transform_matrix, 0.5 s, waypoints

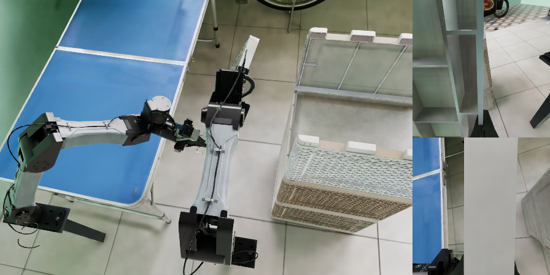R 357 -283 224, 58 12 -80, -15 -96 -25, 27. L 277 -229 116, -15 -94 -30, -96 21 -18, 2. Camera -91 -370 976, 41 15 -90, 17 -98 -9
right matrix: 0.798 -0.149 0.584 0.357 -0.266 -0.956 0.120 -0.283 0.541 -0.251 -0.803 0.224; gripper: 0.027
left matrix: -0.232 -0.961 -0.150 0.277 -0.261 0.210 -0.942 -0.229 0.937 -0.180 -0.299 0.116; gripper: 0.002

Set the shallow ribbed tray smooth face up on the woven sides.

right matrix: 0.742 -0.073 0.667 0.364 -0.209 -0.970 0.126 -0.281 0.637 -0.233 -0.735 0.255; gripper: 0.000
left matrix: -0.144 -0.977 -0.159 0.273 -0.364 0.202 -0.909 -0.217 0.920 -0.073 -0.385 0.079; gripper: 0.017
